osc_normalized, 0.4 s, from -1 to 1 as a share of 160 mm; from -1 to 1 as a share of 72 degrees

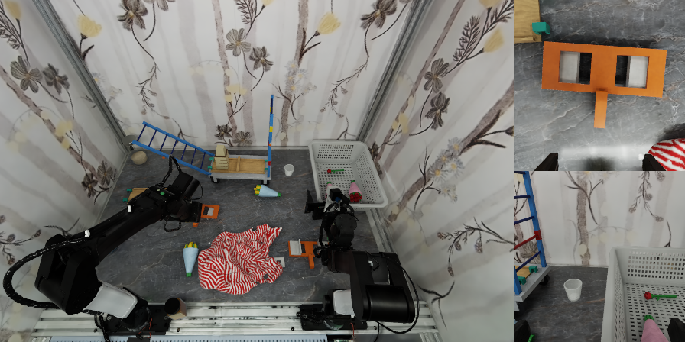R 361 -305 174, 100 8 0, 8 -100 0, 95. L 307 172 119, 35 -2 -94, -5 -100 0, 60. Camera -123 -67 891, 63 0 -77, -1 -100 0

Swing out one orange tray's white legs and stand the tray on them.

[0.000, 0.000, 0.000, 0.000, 0.000, 0.000, -0.99, 0.007, 0.017, -0.116, 0.007, 0.014, 0.001, -0.27]
